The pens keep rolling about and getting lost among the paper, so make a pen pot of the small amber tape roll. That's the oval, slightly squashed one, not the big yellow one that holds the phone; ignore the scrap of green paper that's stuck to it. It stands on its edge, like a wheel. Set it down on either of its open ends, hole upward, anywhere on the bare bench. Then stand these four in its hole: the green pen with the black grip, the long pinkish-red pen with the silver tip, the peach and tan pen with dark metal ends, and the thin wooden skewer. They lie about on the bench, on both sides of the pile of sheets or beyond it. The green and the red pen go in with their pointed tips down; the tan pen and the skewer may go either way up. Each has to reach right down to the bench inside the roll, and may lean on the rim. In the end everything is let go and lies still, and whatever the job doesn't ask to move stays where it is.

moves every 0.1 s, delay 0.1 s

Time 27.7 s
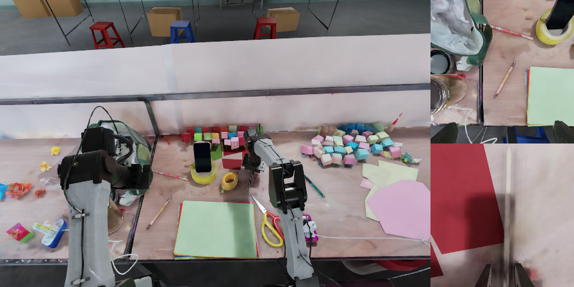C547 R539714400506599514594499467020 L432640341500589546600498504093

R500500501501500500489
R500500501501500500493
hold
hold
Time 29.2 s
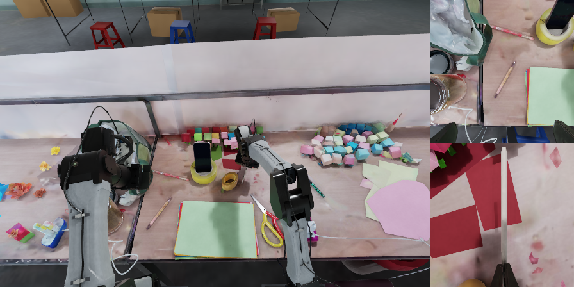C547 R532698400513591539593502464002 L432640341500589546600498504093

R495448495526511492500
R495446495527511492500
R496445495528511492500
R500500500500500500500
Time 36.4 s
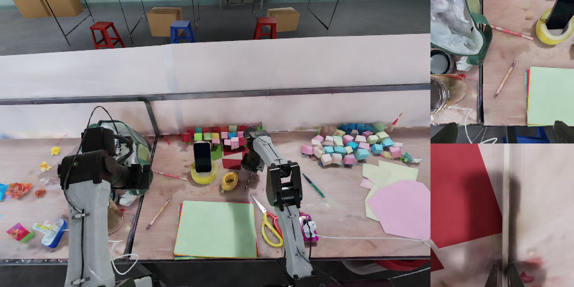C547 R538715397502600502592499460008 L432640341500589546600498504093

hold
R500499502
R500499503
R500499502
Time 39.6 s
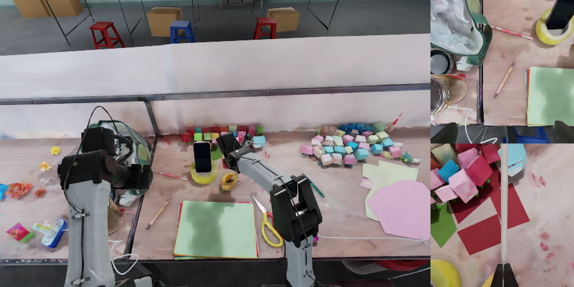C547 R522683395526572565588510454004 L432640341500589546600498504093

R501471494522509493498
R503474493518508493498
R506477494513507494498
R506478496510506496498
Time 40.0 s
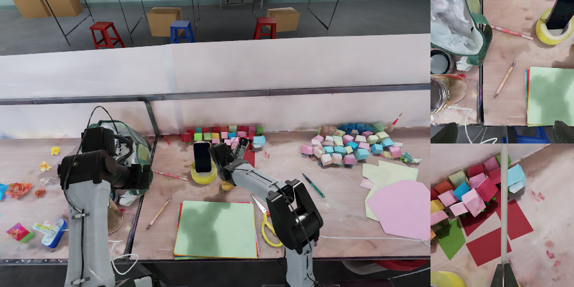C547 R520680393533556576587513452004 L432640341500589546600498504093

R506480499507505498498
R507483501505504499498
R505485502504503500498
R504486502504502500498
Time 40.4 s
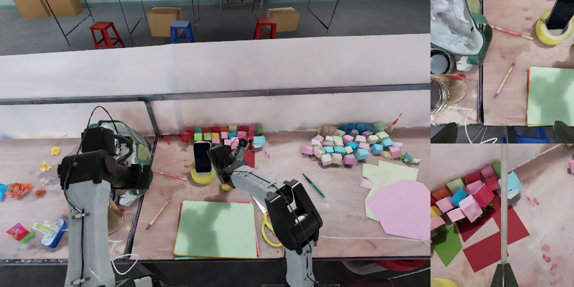C547 R521680393537552577586512450004 L432640341500589546600498504093

R503486502503502500498
R502486501503502500498
R502487501503502500498
R502487501503502500498
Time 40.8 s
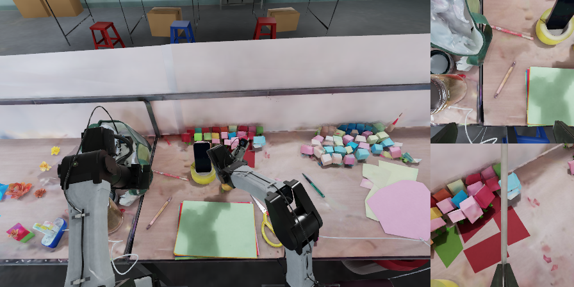C547 R521679393537552577586513450004 L432640341500589546600498504093

R502487501503502500498
R502487501503502500498
R502487501503502500498
R502487501503502500498
R502487501503502500498
R502487501
R501488502
R500488502503500502498
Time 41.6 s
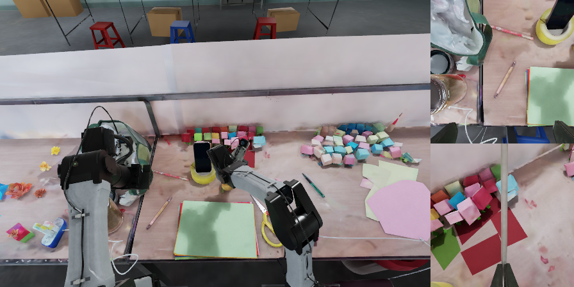C547 R522679393539551577585511449004 L432640341500589546600498504093

R499489502502500502498
R498489502502500502498
R498489502503500502498
R498488503503500502498
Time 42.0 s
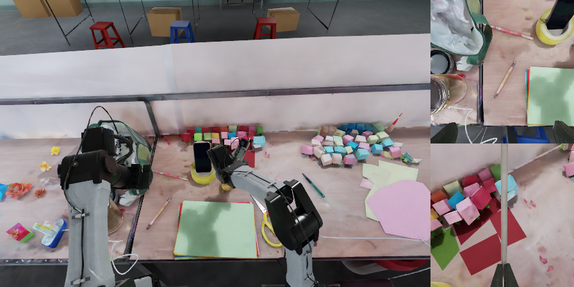C547 R522679393540551576585511449004 L432640341500589546600498504093

R498488503503500502498
R498488503503500502498
R498488503503500502498
R498488503503500502498
R498488503503500502498
R498488503503500502498
R498490502502500502498
R499492501
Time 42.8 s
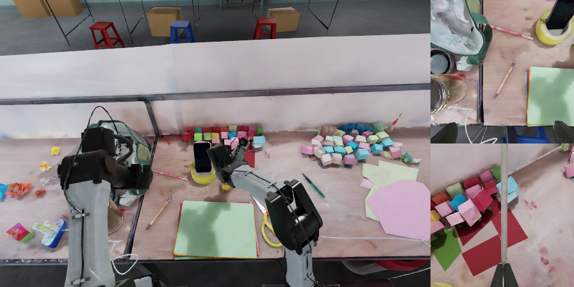C547 R522678393539550577585512449004 L432640341500589546600498504093

R500495500
hold
hold
hold
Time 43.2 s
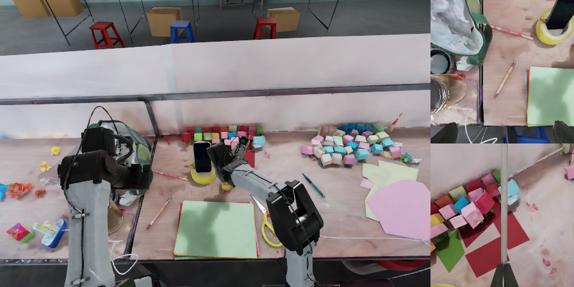C547 R521676394539550578585513449004 L432640341500589546600498504093

R499503498
R499505498
R499507498
R499510497
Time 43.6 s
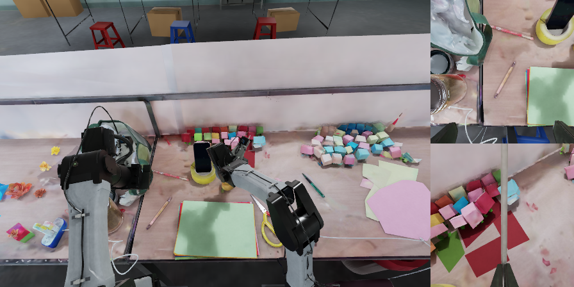C547 R521676394539550577585513449004 L432640341500589546600498504093

R500513497
R500516496
R500520494497500499498
R501524492496499498498
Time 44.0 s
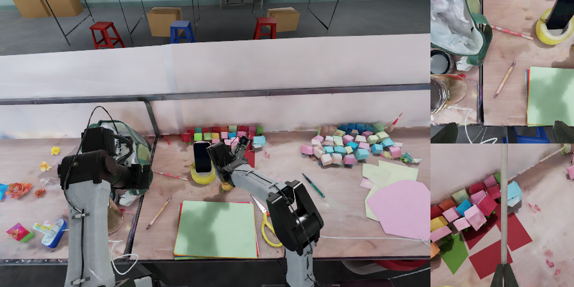C547 R521675394538549579584516449004 L432640341500589546600498504093

R500525492496499498498
R500527491496499497498
R499527492496499497498
R499528492495499497498
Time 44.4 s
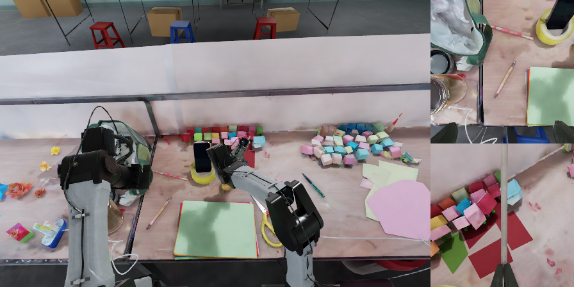C547 R521677394538549579584517449004 L432640341500589546600498504093

R500529492495500497498
R500531492495500497498
R500532492495500497498
R501535492494500498498
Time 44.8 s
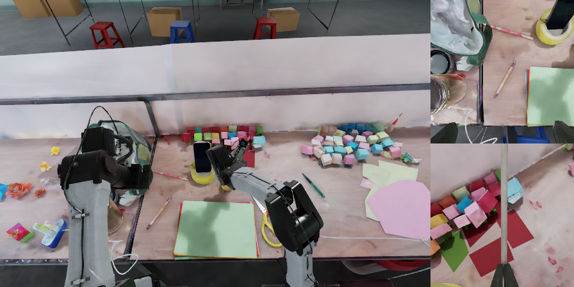C547 R520678393537548579584518449004 L432640341500589546600498504093

R503537493493500498498
R503537493492499498498
R503539493491499499498
R502541493491499500498
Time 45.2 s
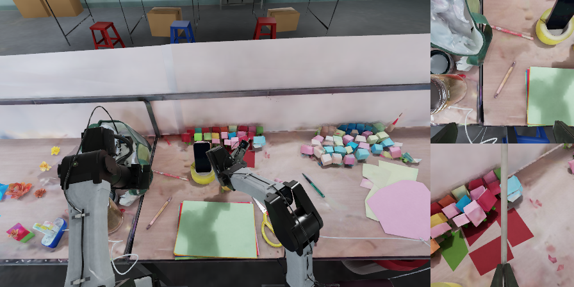C547 R520679393537549579584519449004 L432640341500589546600498504093

R501542493491499500498
R502544492490499500498
R503545492490499500498
R504544492490499500498
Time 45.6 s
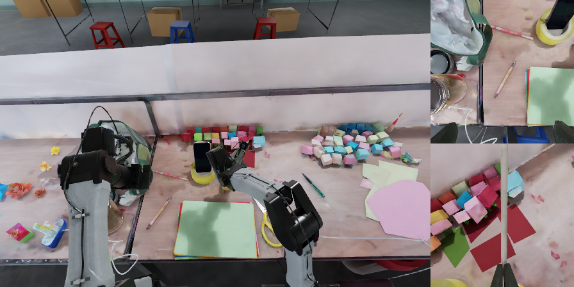C547 R519681393535551579584521449004 L432640341500589546600498504093

R504545492490499500498
R505545493490499500498
R506544493490499500498
R506544493490499500498
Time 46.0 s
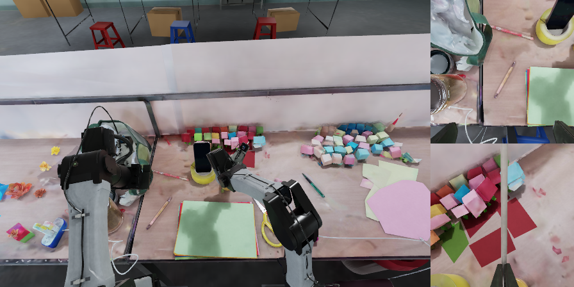C547 R519684392533554578584522450004 L432640341500589546600498504093

R506543493491499500498
R505543493491499500498
R506544492490499500498
R506544492490499500498
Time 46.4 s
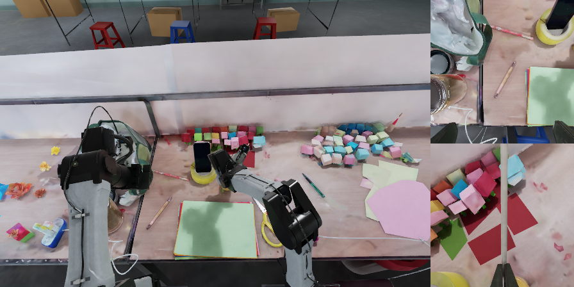C547 R519686392531556577583523450004 L432640341500589546600498504093

R506543492490499500498
R506544492491499501498
R507544493491499501498
R507544492490499500498
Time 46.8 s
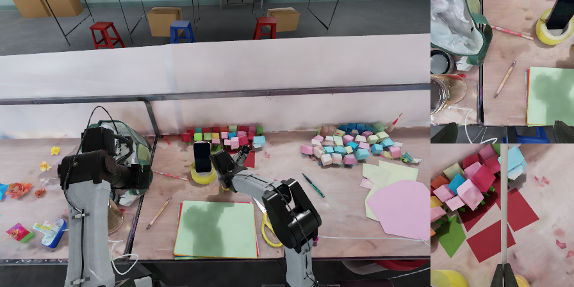C547 R519689392529558576583525450004 L432640341500589546600498504093

R507544492490499500498
R506543491491499499498
R506543491491500499498
R507543490490500498498
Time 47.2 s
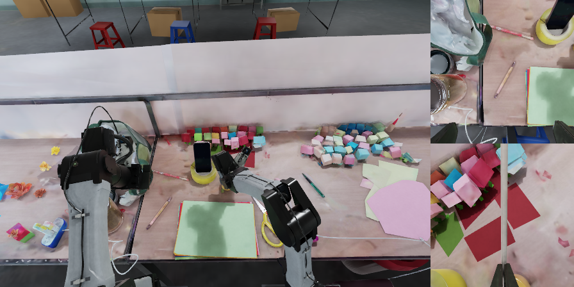C547 R519692393527560575583526450004 L432640341500589546600498504093

R507543490490500497498
R508542490490500497498
R508542490490500497498
R508542489490500497498
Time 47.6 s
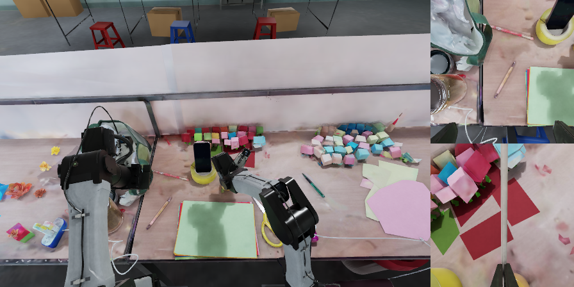C547 R519695392527561574583525449004 L432640341500589546600498504093

R508541489490500496498
R508542489490500496498
R508544489490500496498
R508544488490500496498
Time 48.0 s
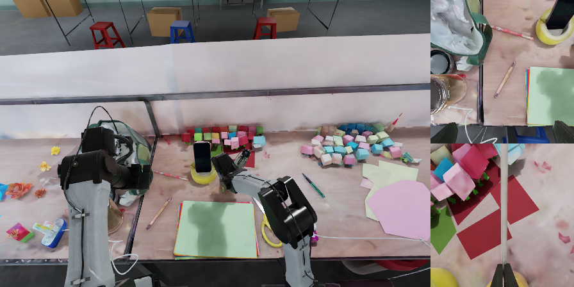C547 R519696392527562573583524449004 L432640341500589546600498504093

R509547488489500495498
R500500500500500500498
hold
R500502500
R500502500
R501502500499500500528 L500500500500500500460
R501502500500500500528 L500500500500500500460
R500502500500500500516 L500500500500500500460
R500502500 L500500500500500500477
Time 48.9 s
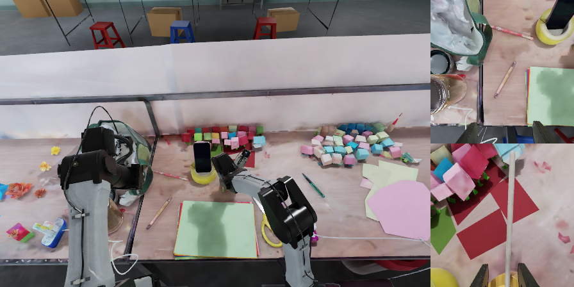C547 R519696392528562573583524449030 L432640341500589546600498504048

R501502500 L500500500500500500488
R500502500
R500502500
R501502500
R500502500
R496498487 L502506506498504500500
R491494474 L504512513497509501500
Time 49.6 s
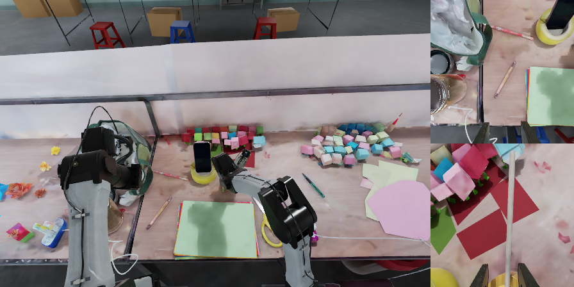C547 R519696392528562573583524449030 L432640341500589546600498504031

R500487465495497498500 L507518520496515502500
R509486460491495497500 L511520525496520502500
R514493470491495497500 L512517519496518501500
R522499483488491497500 L513516520497521501500
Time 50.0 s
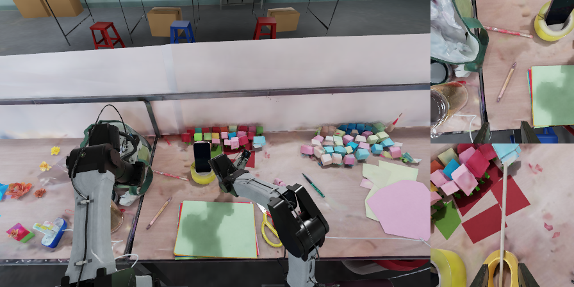C547 R519687383526563573584523450030 L432644347502591542600501493031

R533506491482486495500 L514514523499523501500
R530513493483487495500 L512510519500519501500
R526507498485483496500 L513510520500520501500
R525503500485479496500 L514509522501522501500
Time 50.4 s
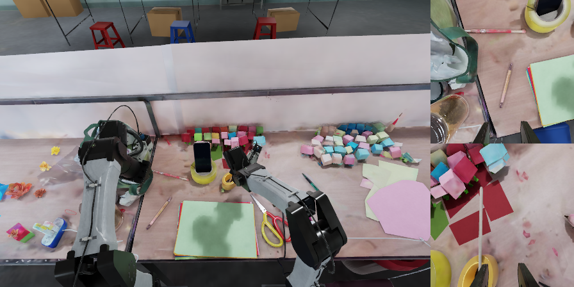C547 R529683383523570568587516454030 L434650353508593536597502475031

R520502501487480497500 L513507521501519500500
R523497503488478498500 L513511522500521500500
R524495502487475498500 L514512524501523501500
R518497502490479498500 L513508520501519500500
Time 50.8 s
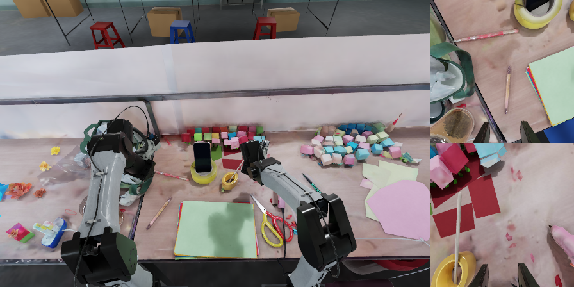C547 R539682383516578560594507466030 L436655359512594532591502458031

R518501501489478498500 L514512521500521500500
R521508498485477498500 L515514523501523500500
R529512497483475498500 L517521526500527501500
R533515499482475498500 L518525527499528501500
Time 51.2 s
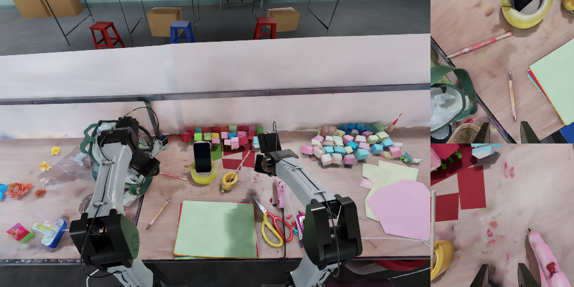C547 R550679382510585552598500480030 L439661365516595526581503441031

R531519497481473499500 L517524526500528500500
R531519496482472500500 L517522525501528500500
R520516499488476501500 L514514519502522499500
R521513499490476502500 L514514518501521499500
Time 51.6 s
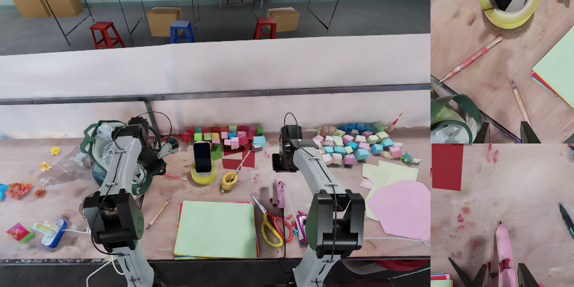C547 R564680381506593538600494499030 L442671372519597517564501423031

R524514496488475502500 L514516518501522499500
R523515497489479503500 L514515515500519499500
R526515497490478503500 L514519513499520499500
R527515495489476503500 L514520515499521499500
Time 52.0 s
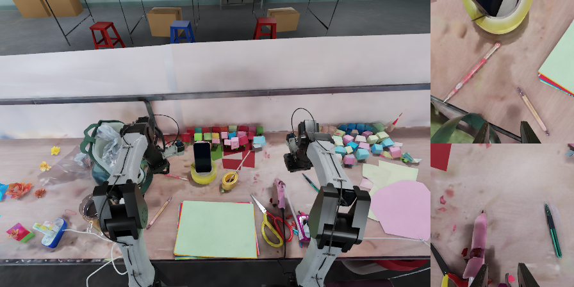C547 R574679379501596528598494517030 L444676377521597512549501413031

R524515496490479503500 L513517514500519499500
R522516498492481503500 L514522515499522499500
R517516497492482504500 L515524517499524500500
R513516498493485505500 L516528520500527500500
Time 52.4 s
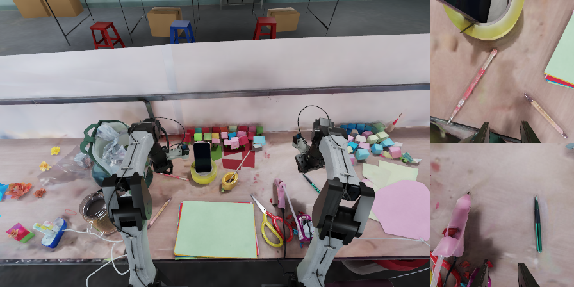C547 R584679377498598519594495533030 L447683381521597507532500405031

R509517500495488505500 L515532519499528501500
R499516501497491505500 L514533517499528501500
R492514501498493504500 L513533518500528502500
R491514500498495505500 L513534515500528502500
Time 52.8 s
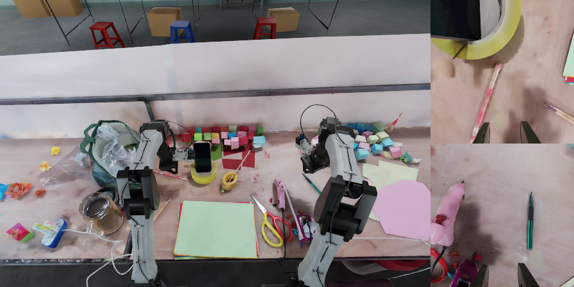C547 R588678376498599517591495541030 L451693388521598499506498400031

R492514500497497505500 L512532513501526501500
R493514500497497505500 L509526509500521501500
R493514500497497505500 L507522508501517501500
R493514500497497505500 L506519507501514501500
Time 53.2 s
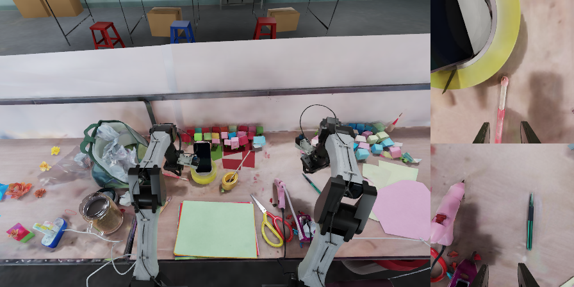C547 R587678376498599517591495542030 L454703392519598494484497401031

R493514500497497505500 L506518506501512500500
R493514500497497505500 L505513505500509500500
R494514500497498504500 L505512503500506500500
R495513499497499504500 L504511502500504499500
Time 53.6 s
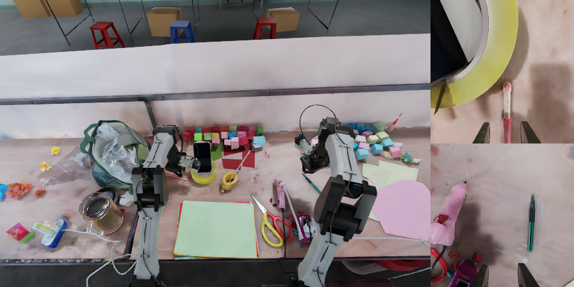C547 R587679376496598517590497543030 L455706393517598493474497403031

R497510499498499503500 L504510499499503499500
R497507498 L502508498
R497508498 L501505497498501499500
R498508498 L500502497
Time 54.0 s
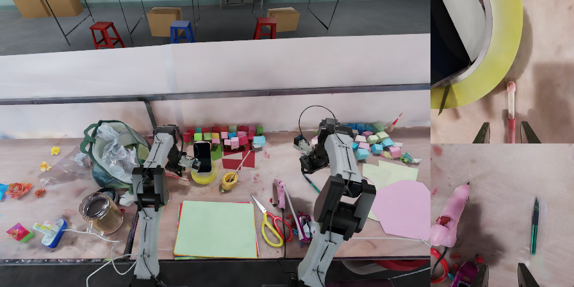C547 R586680376494598516590498544030 L455707394517598494473499404031

R498508498 L499501498499500499500
R498508498
R498508498
R499508498 L502501498
R499508498 L502501498
R499508498 L501501499
R498508498
R498508498 L502501499
R499507498 L502501499
R499506498 L501501499
R499506498
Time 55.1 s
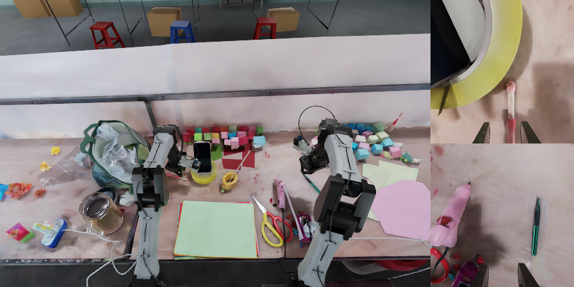C547 R586680376493598516590499544030 L455707394517598494473499404031

R499506498 L502501499
R499506498 L501501499
R499505498 L501501499
R500504499 L502501499
R500503500 L502501499
R500503500 L502501499
R500503500
R499503500
R499503500
R500503500
R500502500
R500502500
R500502500
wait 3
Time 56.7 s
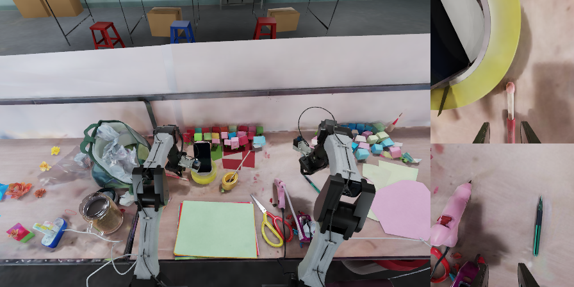C547 R586681376493599515590500544030 L455707394517598494472499404031

hold
hold
L499503498501498500500
L498505496501497501500
L498503493
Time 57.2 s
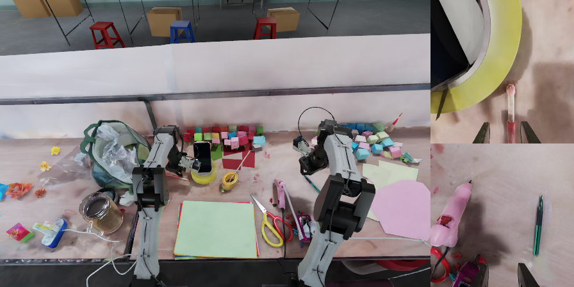C547 R586682376493599515590500544030 L456709393518598493472498404031

L497492496503497501500
L497487500505497501500
L497485500505496502500
L497487500505497502500
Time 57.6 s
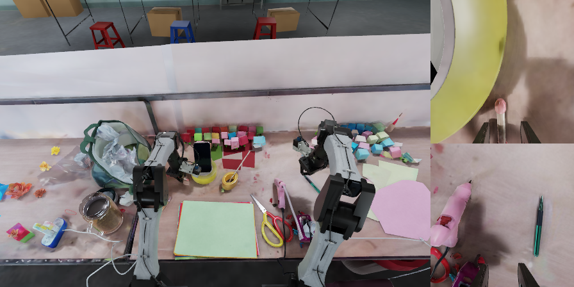C547 R586682376493599515590500544030 L456714390518598490472495404031

L497489501504497502500
L497490501503497502500
L497491502503497502500
L497494501503497502500
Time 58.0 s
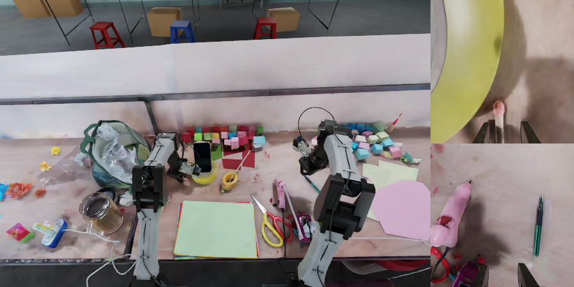C547 R586682376492599515590500544030 L456715390518598491473496404031

L497496501503497502500
L500500500500500500500
hold
hold
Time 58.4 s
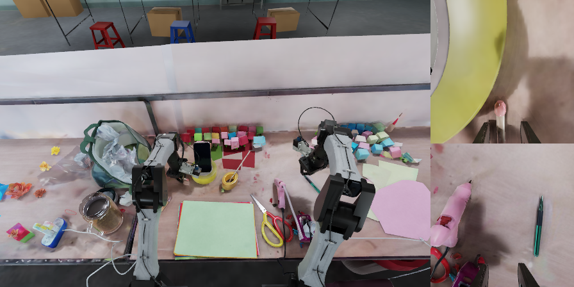C547 R586682376492599515590500544030 L456715390518598492473497404031

L500500503
L500500503
L500500502
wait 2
L500500502501500500492
L500501502501500500492
L500501502501500500484
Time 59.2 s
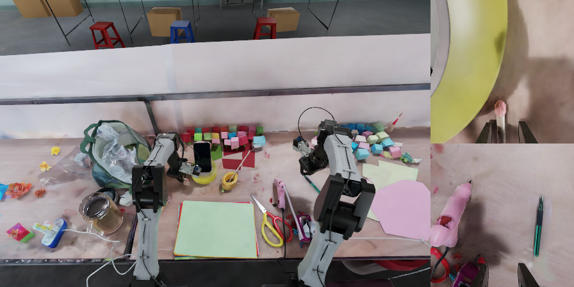C547 R586682376492599515590500544030 L456715390518598492473497404025

L500501501501500500485
L500501500500500500488
L500501500500500500493
L500501500500500500495
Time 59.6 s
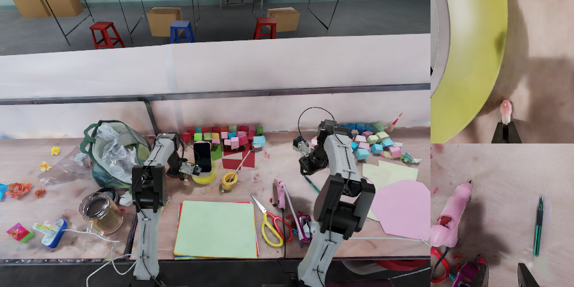C547 R586682376492599515590500544030 L456715390518598492473497404006

L500501501501500500495
L500501501501500500495
hold
L500503500
L500504500
L500506498
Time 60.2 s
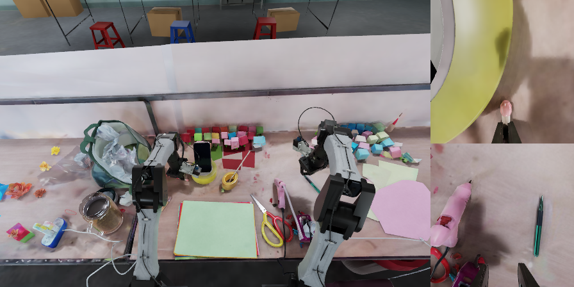C547 R586682376492599515590500544030 L456715391518598493473498404006

L500500500
L500500500500500500495
L500500502
hold
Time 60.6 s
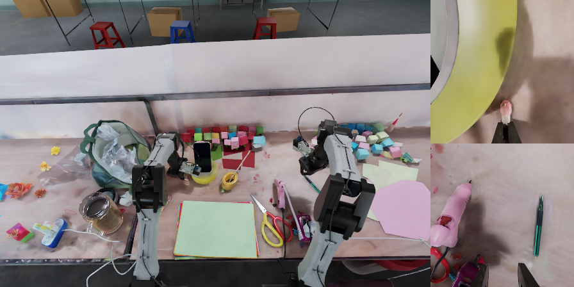C547 R586682376492599515590500544030 L456715391518598493473498404006

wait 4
L500492500502500498495
L500483500504500497495
L501473500507499493495
L502463501510499489495
L504452502513498484495
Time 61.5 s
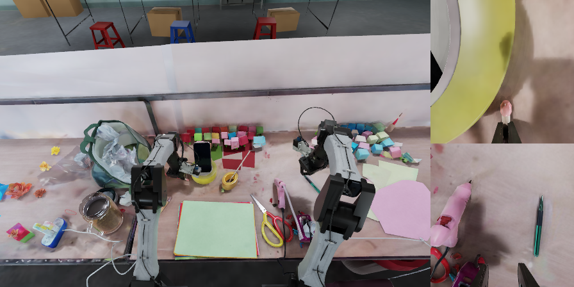C547 R586682376492599515590500544030 L456714391521598496473502404006

L506444504515497481495
L510442503515495479495
L513444502514494478495
L516446501511494477495
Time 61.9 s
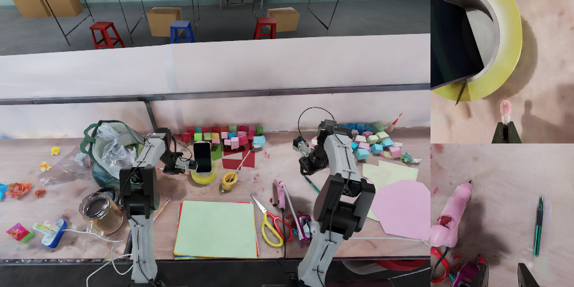C547 R586682376492599515590500544030 L458702393538592511478520404006

L517447500509492476495
L519445501508491475495
L520442499506490475495
L527438498504489474495
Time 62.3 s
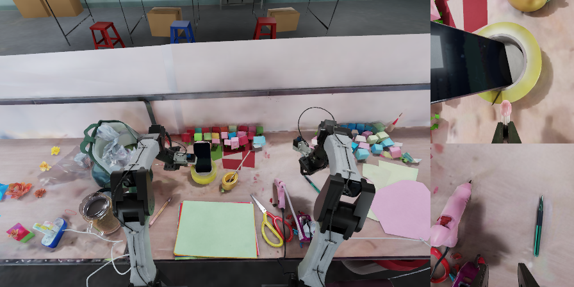C547 R586682376492599515590500544030 L463690395555580524490535407006

L533437496502488474495
L539436493499487474495
L544436489496487474495
L549439486493485475495
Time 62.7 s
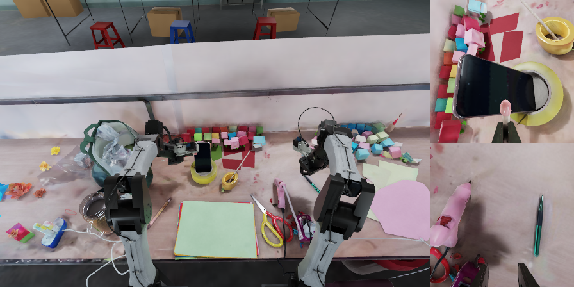C547 R586682376492599515590500544030 L471675398568563537510543410006

L548442485490484476495
L549449486486482478495
L550455488484481478495
L547467491484481481495
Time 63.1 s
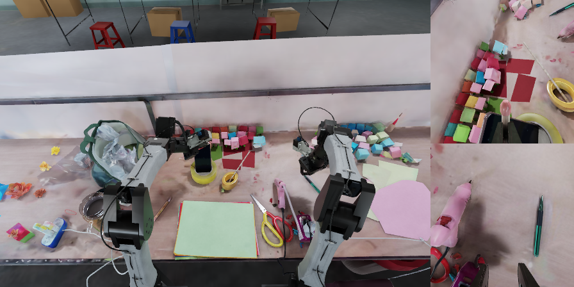C547 R586682376492599515590500544030 L488658397576547545529538412006

L541476494484481484495
L533482498486481487495
L530490502487481488495
L531497504488482489495
